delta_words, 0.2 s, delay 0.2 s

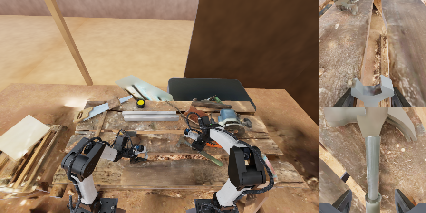R 259 817 365, -14 99 8, 58 2 81, 59. L -73 857 312, 88 47 6, 6 1 -100, 50. Camera 869, 2 76 65, 100 -3 0

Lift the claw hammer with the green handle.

R left 8 down 31 away 2 tipaway 4 ccw 1 tipright 2 close 1 L left 2 up 2 tipnear 1 open 31
